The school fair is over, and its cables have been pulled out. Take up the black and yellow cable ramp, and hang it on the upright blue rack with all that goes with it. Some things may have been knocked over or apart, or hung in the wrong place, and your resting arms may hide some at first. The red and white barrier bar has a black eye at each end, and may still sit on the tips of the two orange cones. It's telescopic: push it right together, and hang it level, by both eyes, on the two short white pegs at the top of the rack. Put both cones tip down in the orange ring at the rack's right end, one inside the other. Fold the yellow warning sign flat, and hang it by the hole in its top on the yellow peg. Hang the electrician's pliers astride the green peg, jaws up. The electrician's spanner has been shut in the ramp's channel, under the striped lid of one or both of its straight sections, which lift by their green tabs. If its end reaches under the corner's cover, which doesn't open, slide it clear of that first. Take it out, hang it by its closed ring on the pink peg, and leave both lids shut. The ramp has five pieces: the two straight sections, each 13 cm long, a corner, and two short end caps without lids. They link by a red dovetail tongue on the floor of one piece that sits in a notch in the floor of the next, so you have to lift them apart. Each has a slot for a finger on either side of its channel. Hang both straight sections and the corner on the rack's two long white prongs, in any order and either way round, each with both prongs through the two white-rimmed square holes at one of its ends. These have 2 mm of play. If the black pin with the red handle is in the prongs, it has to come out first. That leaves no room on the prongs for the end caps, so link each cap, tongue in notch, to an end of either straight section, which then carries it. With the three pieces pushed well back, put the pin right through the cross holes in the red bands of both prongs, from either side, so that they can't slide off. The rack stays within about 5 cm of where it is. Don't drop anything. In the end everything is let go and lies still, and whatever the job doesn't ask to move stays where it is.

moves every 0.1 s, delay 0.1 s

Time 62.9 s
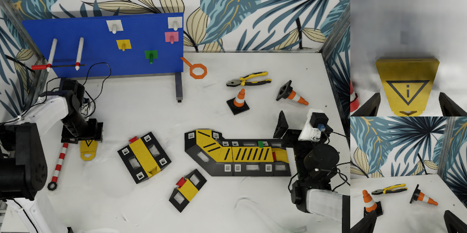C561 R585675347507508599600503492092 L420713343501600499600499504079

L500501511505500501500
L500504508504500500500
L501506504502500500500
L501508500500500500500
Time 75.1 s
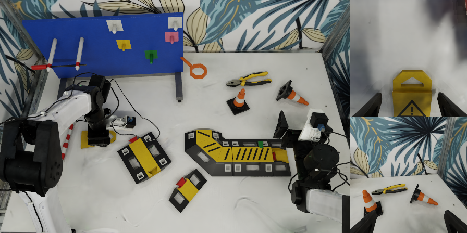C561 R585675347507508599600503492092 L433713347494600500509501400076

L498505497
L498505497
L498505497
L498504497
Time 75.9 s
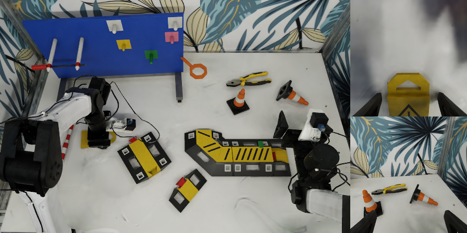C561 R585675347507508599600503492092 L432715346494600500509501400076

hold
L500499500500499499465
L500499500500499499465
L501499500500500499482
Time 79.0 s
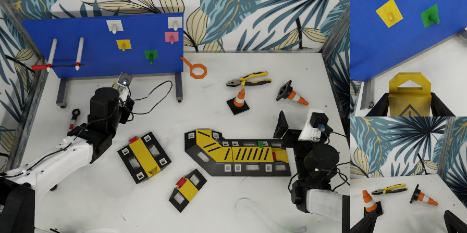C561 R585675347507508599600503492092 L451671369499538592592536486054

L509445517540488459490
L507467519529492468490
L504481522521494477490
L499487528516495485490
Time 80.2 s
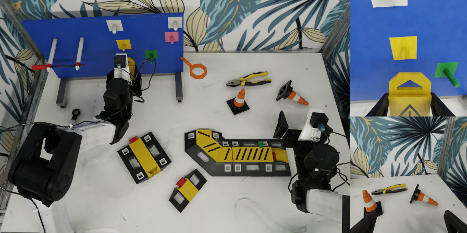C561 R585675347507508599600503492092 L455673392497515599600505502054

L496476506510498496490
L496477506510498496490
L496477506510497496490
L496479505509498496490
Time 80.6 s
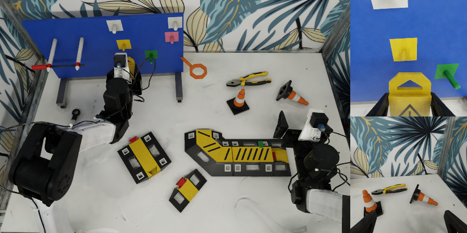C561 R585675347507508599600503492092 L455672393497512599600504502054

L496484503507498497490
L497491502504498498490
L498496501
hold
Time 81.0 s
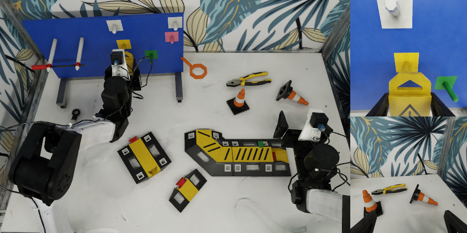C561 R585675347507508599600503492092 L455667394497506600600501503054

hold
hold
L500502499
L500502499
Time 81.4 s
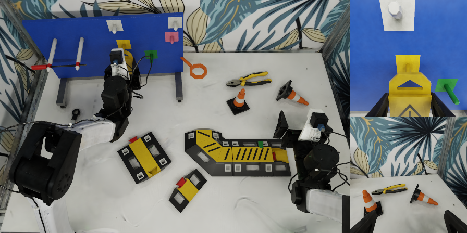C561 R585675347507508599600503492092 L454667394496506600600501504054

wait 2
L501502499
L501502500
hold
L500503503
L500504506
L499505508
L498504509
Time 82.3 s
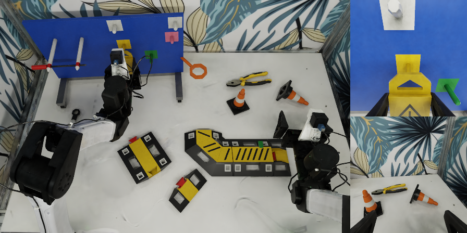C561 R585675347507508599600503492092 L455668395495506600600501504054

L497503510
L496502510499499500490
L497501508
L499502505
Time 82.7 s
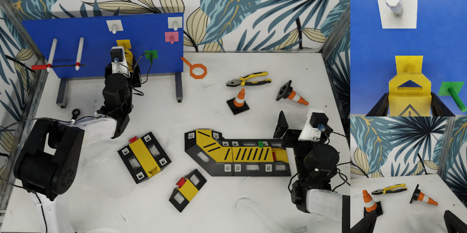C561 R585675347507508599600503492092 L454668398495506600600501505054

L499502502
L499503502
L498502502
L498502502
L498502502
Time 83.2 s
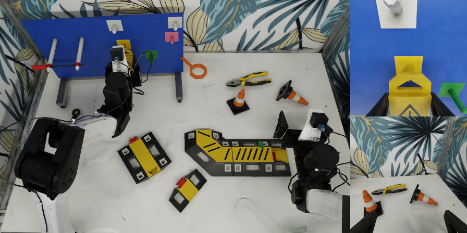C561 R585675347507508599600503492092 L454669398494507600600501506054

L499501501
hold
hold
hold
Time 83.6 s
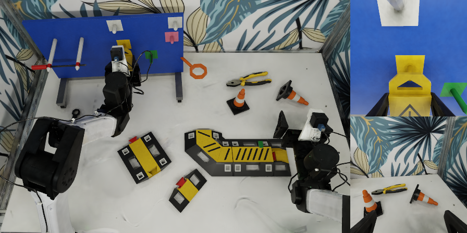C561 R585675347507508599600503492092 L453669398494507600600501506054

hold
L500500501
L500500503
L500501504
L500501505
L500503506499501501490
L500503507
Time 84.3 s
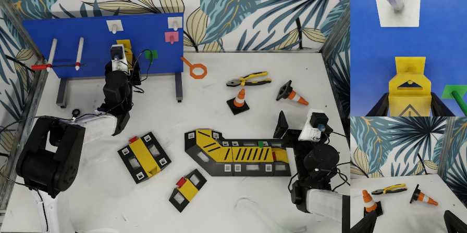C561 R585675347507508599600503492092 L453669400494507600600501506054

L500503505
L501501506
L501500506
L500499508500501500490
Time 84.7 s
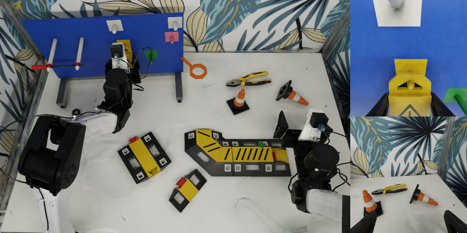C561 R585675347507508599600503492092 L453669402494507600600501506054

L500499507
L500501504
L501502502
L502502500
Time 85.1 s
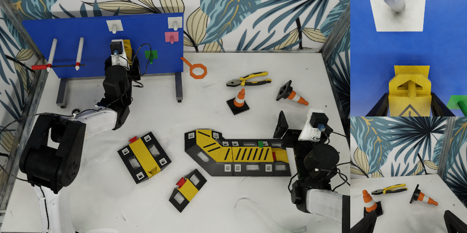C561 R585675347507508599600503492092 L453668404494507600600501506054

L502502500
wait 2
L501501500500500500517
L501500500500500500517
L501500500500500500513
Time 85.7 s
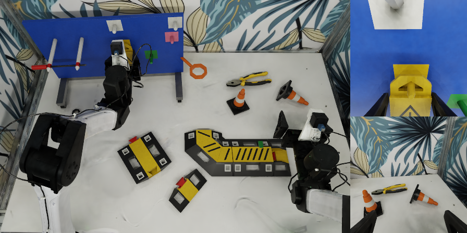C561 R585675347507508599600503492092 L453669404494507600600501506069

hold
hold
hold
hold
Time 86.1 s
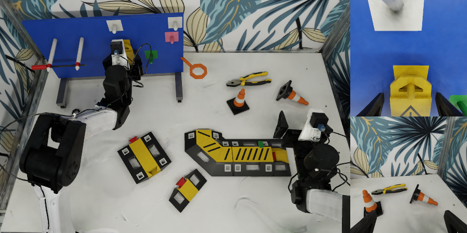C561 R585675347507508599600503492092 L453669404494507600600501506069

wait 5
L501499493
L501496486501499500500
L500493479502498499500
L499486474504498499500
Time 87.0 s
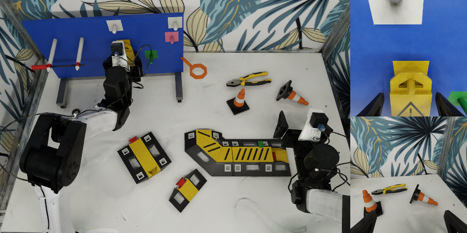C561 R585675347507508599600503492092 L453673402494510599600502505069

L498498461495499504500
L497515450486500509500
L481529436472499515500
L465541428460499520500
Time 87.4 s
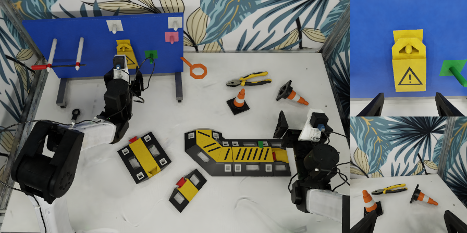C561 R585675347507508599600503492092 L454678388495522597600508503069

L452537422454499521494
L444533418452499519494
L444532415450501515492
L447536411447503511495
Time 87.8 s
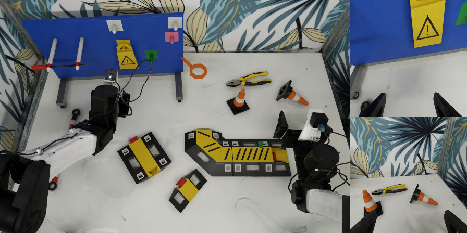C561 R585675347507508599600503492092 L439683369487556582597525499063

L451535411446505506493
L455528414448506501495
L457519418451506495494
L459515418453506491500
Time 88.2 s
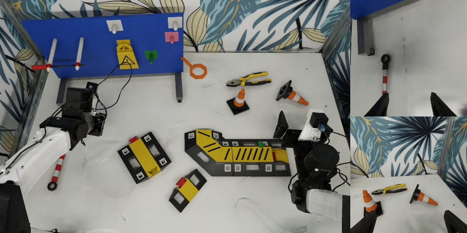C561 R585675347507508599600503492092 L422691348484587547596524487055

L458514424456503487493
L457516430459501485495
L460519446467497486495
L464517460476495488500
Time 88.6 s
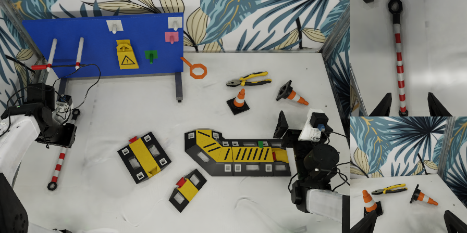C561 R585675347507508599600503492092 L403695333493599513599509487048

L482508474485497491500
L496501483492500494500
L506497487495503496500
L508497488496503496500
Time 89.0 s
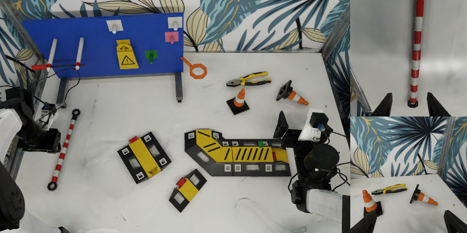C561 R585675347507508599600503492092 L396698329497600504600503491047

L507496489496502497500
L506496489496502497500
L505497491497501498500
L503497494
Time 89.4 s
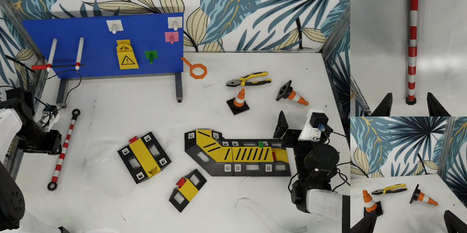C561 R585675347507508599600503492092 L398698327500600500599500489047

L502497497
L501497499
L500497500
L500497501
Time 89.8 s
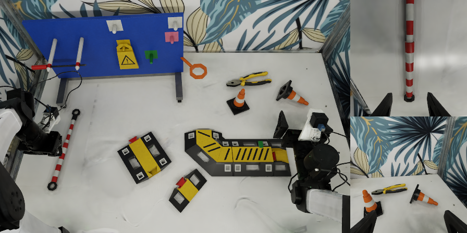C561 R585675347507508599600503492092 L398698326500600499599500489047

hold
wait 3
L498511509504501501500
L497521517507501502500
L499531512505501502500
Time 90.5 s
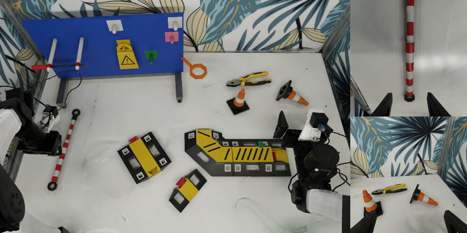C561 R585675347507508599600503492092 L398698328499600502599501489047

L501536506
L500531502500501500500
L499529501
L499526502
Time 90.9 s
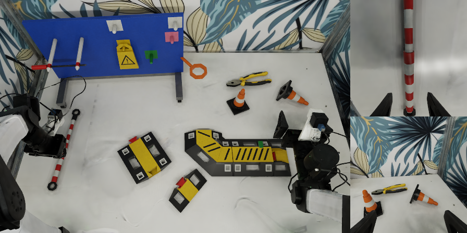C561 R585675347507508599600503492092 L399705328499600505599502488047

L500524500
L500524497497500499500
L500522497497500499500
L501522496496500499500
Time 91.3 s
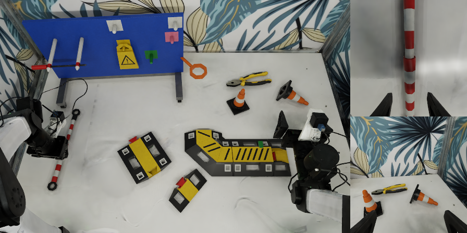C561 R585675347507508599600503492092 L398709329499600505599502488047

L501520495497500499500
L502519494496500499500
L502519493496500499500
L502519492495500499500
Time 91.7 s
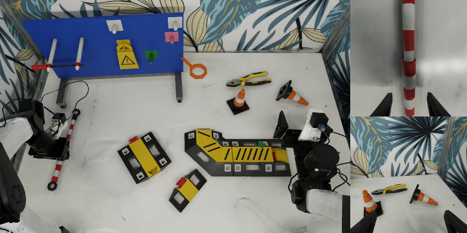C561 R585675347507508599600503492092 L399711328499600504599501488047

L501518492495500499500
L501515493496500499500
L501513494497500499500
L501512494
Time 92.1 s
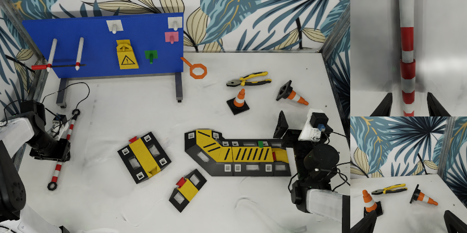C561 R585675347507508599600503492092 L399713328500600503599501488047

L501512494497500499500
L501512495
L501510496
L501507497
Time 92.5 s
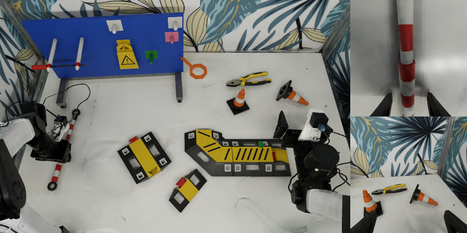C561 R585675347507508599600503492092 L399715327500600501599500488047

L501504498
L501504497
L501504497
L501504497
L501504497
L501504497
L501504497
L501504497
L501504497
L501504497
L500502497
L499501497
L500501497
L500501497
L499501497499499500460
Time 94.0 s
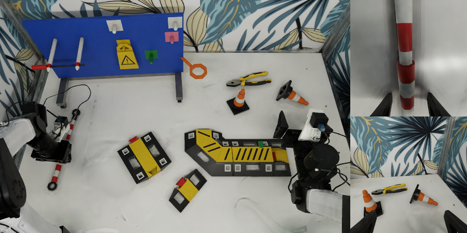C561 R585675347507508599600503492092 L399715327500600501599500487047

L499501498499499500460
L500501497499499500481
L501501497499499499492
L501501497499499499492
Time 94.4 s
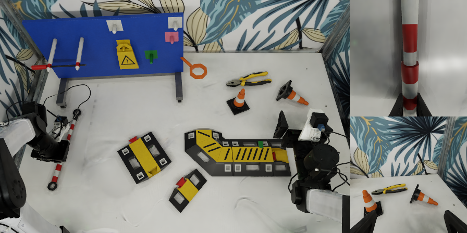C561 R585675347507508599600503492092 L399715327499600502599501487016

L501501497499499499492
L501501497
L501501497
L501501497
L501501497
L501501497
L501501497
L501501497
L501501497
L501501497
L501501497
L501501497
L501501497
L501501497
L503492491496499499490
L504483486494499498490
L506473480491499497490
L507463476490500497490
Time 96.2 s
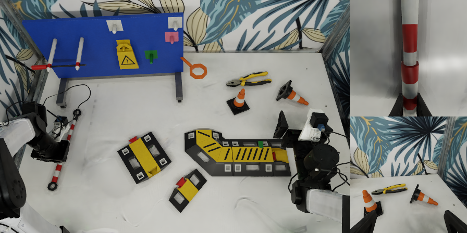C561 R585675347507508599600503492092 L399714326501600499599499487016

L500447498501506505490
L492433525514512514490
L499428541525522521490
L511429544528529525490
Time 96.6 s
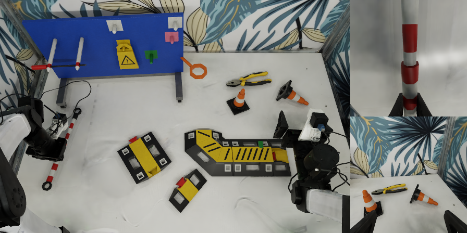C561 R585675347507508599600503492092 L400701329495600504597506478016

L522434539529532528490
L524438538529532529490
L524437539531530531490
L524431543534528531490
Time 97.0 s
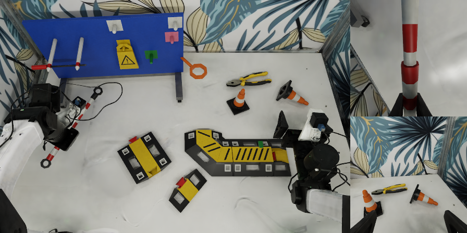C561 R585675347507508599600503492092 L413686338480592534578536448016

L527423546538526532490
L529416547541524531490
L533408546544522531490
L534401545547520530490
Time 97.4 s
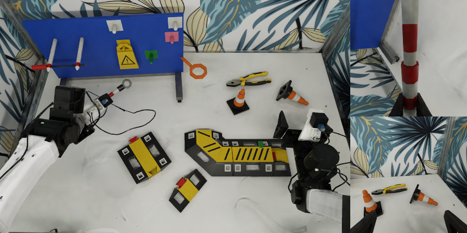C561 R585675347507508599600503492092 L426671349475570567544569443016

L537394542551516528490
L539387538554513525490
L541392533552510520490
L541399529550507516490
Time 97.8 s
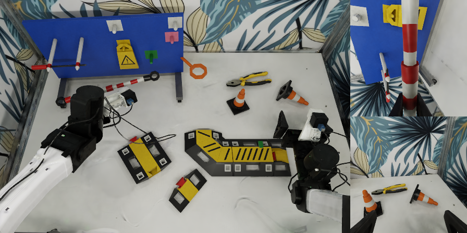C561 R585675347507508599600503492092 L442652360482533593509594468016

L536426530538505510490
L530449530528504505490
L515461532520501500490
L504461535518499496490
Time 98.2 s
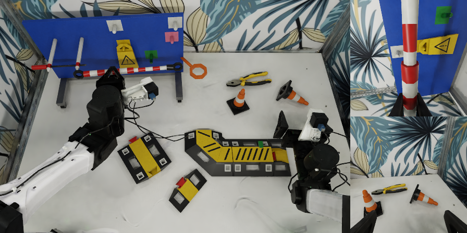C561 R585675347507508599600503492092 L455649370489513598493599486016

L497459537517499494490
L493462538516498493490
L492467537514498494490
L492471536512498494490
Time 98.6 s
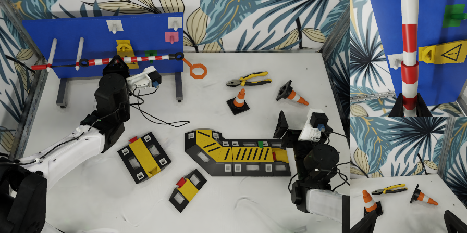C561 R585675347507508599600503492092 L454650382487510599493599489016

L494468524512498494490
L495463513512499494490
L497459504513499494490
L498457503513499494490
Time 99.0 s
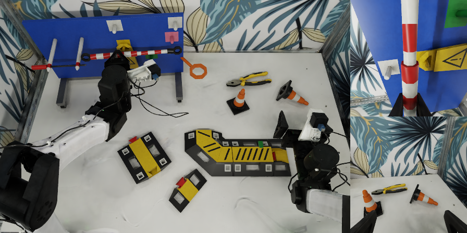C561 R585675347507508599600503492092 L453653387486511598493599488016

L497457503513499494490
L497458503513499494490
L497464501511499494490
L496474499508499496490
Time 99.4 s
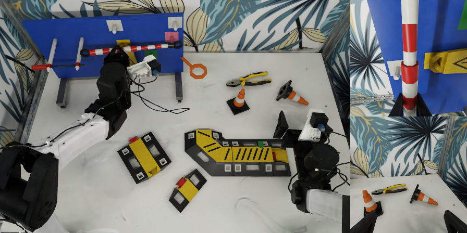C561 R585675347507508599600503492092 L454646389486504599496600495016

L497484498505499497490
L497489498503500498490
L498491498
L498493498
